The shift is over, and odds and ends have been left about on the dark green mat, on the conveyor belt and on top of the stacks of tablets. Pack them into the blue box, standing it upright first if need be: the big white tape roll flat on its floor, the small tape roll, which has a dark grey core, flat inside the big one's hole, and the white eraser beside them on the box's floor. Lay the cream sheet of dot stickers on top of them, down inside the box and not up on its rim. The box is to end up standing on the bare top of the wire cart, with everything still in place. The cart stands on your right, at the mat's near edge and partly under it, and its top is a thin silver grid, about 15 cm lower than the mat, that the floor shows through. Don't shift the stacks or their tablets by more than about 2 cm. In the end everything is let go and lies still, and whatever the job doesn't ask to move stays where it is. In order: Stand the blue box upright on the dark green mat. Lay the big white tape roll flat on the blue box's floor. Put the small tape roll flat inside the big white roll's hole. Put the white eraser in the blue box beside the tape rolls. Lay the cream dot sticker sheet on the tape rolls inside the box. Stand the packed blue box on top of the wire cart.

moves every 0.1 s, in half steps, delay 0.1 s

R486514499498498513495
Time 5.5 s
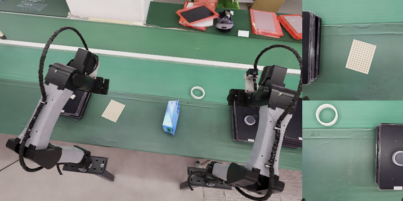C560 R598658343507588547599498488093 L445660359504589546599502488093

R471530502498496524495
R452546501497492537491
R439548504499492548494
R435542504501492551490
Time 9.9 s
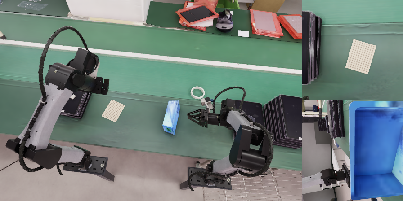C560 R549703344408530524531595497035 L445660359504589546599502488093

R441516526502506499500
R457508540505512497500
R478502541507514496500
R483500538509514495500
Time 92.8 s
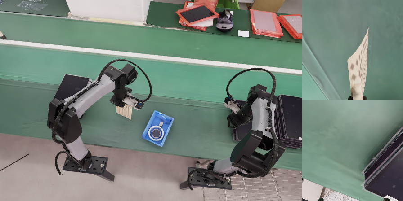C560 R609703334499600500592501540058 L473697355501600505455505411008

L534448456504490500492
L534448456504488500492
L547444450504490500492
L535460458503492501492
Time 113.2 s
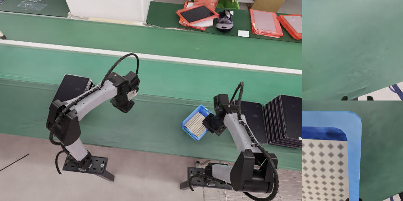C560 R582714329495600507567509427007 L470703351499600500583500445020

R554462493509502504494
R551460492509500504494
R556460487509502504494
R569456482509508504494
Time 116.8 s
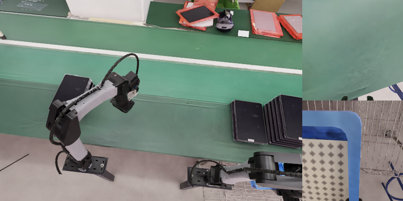C560 R647725261497600508501508400007 L470703351499600500583500445020

R519542458506502494494
R520546464505500492494
R521552469505500492494
R520568464506500494494
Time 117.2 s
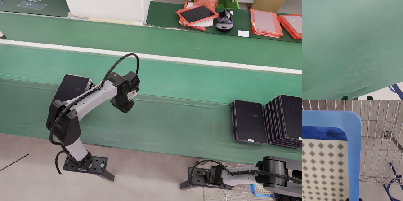C560 R649734254498600509497509400007 L470703351499600500583500445020

R516556472506500494494
R516554469505500492494
R520554467504500491494
R520562464504502491494
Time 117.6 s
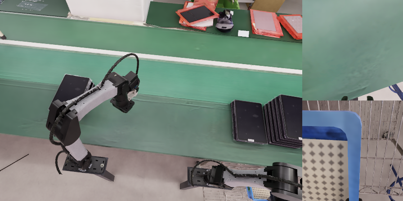C560 R650744249497600509494509401007 L470703351499600500583500445020

R515554470503500493494
R515544475503500493494
R518534480505498492494
R516530481505498492494
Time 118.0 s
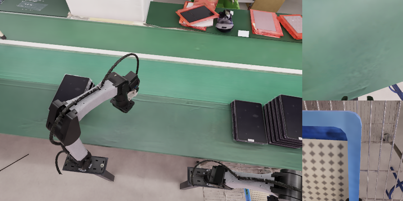C560 R650754244497600509491509401007 L470703351499600500583500445020

R516524481505498492494
R520516483504498491494
R522512487504498491494
R522510487505498492494
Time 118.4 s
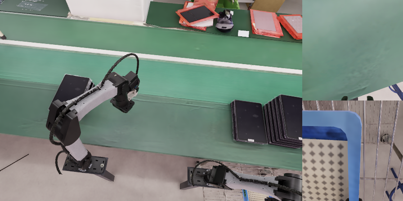C560 R650759242497600509490509401007 L470703351499600500583500445020

R521508488505498492494
R519508486505498492494
R517506490505498492494
R516502492506498494494
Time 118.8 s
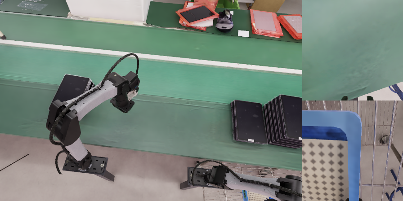C560 R650761241498600509489509401007 L470703351499600500583500445020

R516498495506496494494
R517494497506496494494
R515494498506496494494
R512494497506496494494
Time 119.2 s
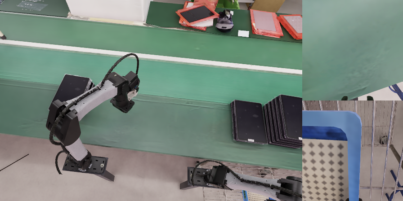C560 R651761240498600509489509401007 L470703351499600500583500445020

R512494497504496495494
R510494501504498495494
R508496505505498497494
R501498506
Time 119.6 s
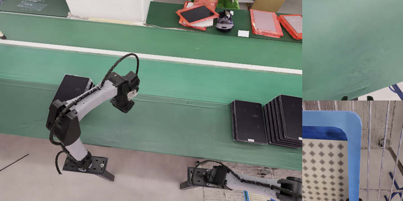C560 R652761239500600510491510401007 L470703351499600500583500445020

R500500504
R498500504
R497500502
hold
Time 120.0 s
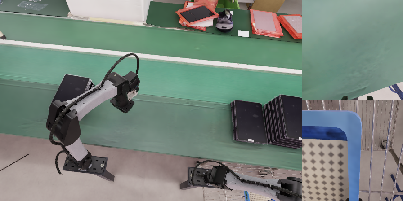C560 R653761240501599511491511401007 L470703351499600500583500445020

hold
hold
hold
hold
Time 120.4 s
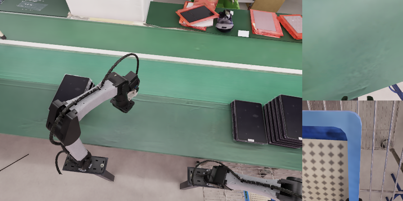C560 R652761240500599511491511401007 L470703351499600500583500445020

R500506500
R500512500
R500518500
R502520499
R505518497
R507518496
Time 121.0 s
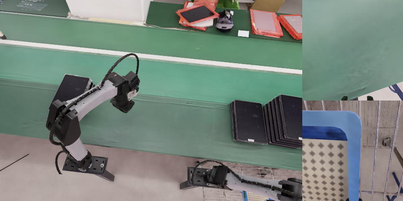C560 R651764241498599512491512401007 L470703351499600500583500445020

R507518496
R505520497
R505520497
R500500500500500500494
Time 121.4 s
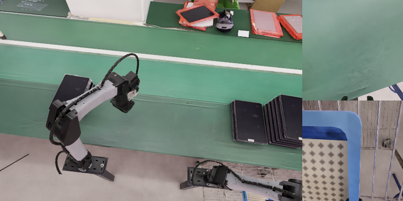C560 R652765240500599512491512401007 L470703351499600500583500445020

R500500500
hold
hold
hold
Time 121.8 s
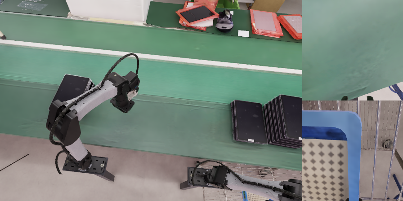C560 R652765240500599512491512401007 L470703351499600500583500445020

R498502501500500500522
R498500501500500500522
R498500501500500500516
hold
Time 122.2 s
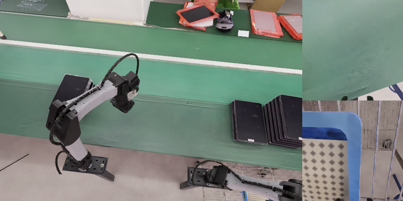C560 R652765240500599513491513401027 L470703351499600500583500445020

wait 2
R498470497
R499440494
R504404500499500498509
R518374503497500495509
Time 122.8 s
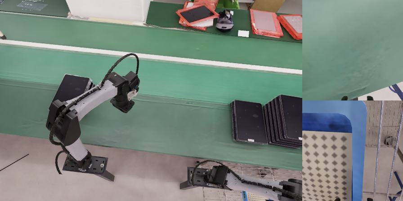C560 R650761241497599514490514401031 L470703351499600500583500445020

R526360512497500495518
R524360525498500497514
R516372537501500502518
R507378542502502503512
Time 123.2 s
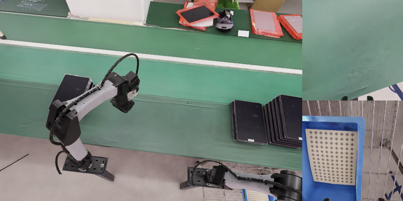C560 R656741242501599512493512401054 L470703351499600500583500445020

R500414531502504503506
R494448518502506503500
R492474510500504504500
R496484505
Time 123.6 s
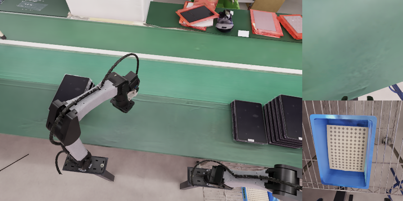C560 R656732246499599513492513401060 L470703351499600500583500445020

R504484502
R507484500
R509486499497502495500
R506488499
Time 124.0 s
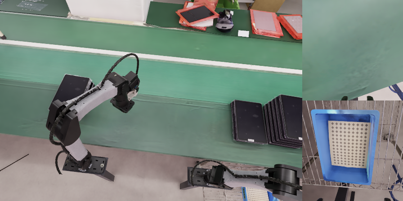C560 R656731246498599513491513401060 L470703351499600500583500445020

R505490497
R503492498
hold
hold
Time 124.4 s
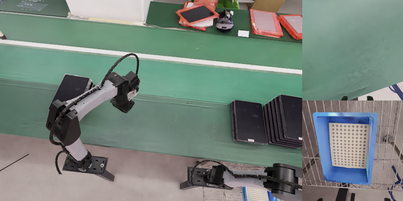C560 R656730246500599513491513401060 L470703351499600500583500445020

hold
hold
hold
hold
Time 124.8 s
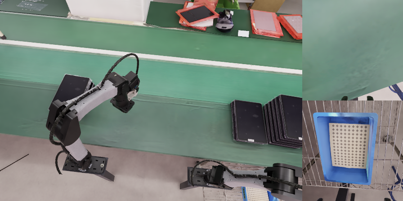C560 R656730246500599513491513401060 L470703351499600500583500445020

hold
hold
hold
hold
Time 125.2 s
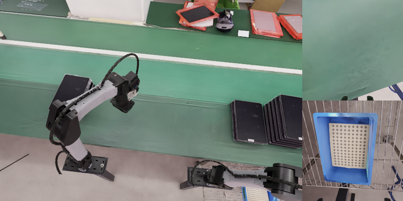C560 R656730246500599512491512401060 L470703351499600500583500445020

hold
hold
hold
hold
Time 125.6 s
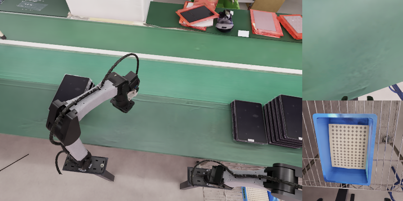C560 R656730246500599512491512401060 L470703351499600500583500445020

done
